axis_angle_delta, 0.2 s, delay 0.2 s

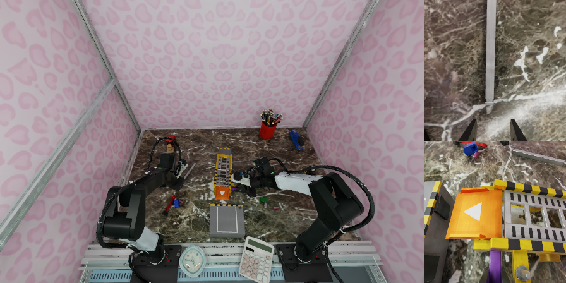R 266 -53 59, 4 76 -65, 100 -7 -2, 12. L 316 243 39, 33 -19 -93, -47 -88 2, 33. Camera -122 59 876, 65 1 -76, -1 -100 -2

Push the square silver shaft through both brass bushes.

right position: 0.0 0.0 0.0; rotation: 0.52 0.16 0.84 0.1; gripper: 1.0
left position: 1.0 0.0 0.0; rotation: -0.44 -0.90 -0.06 17.8; gripper: 3.2
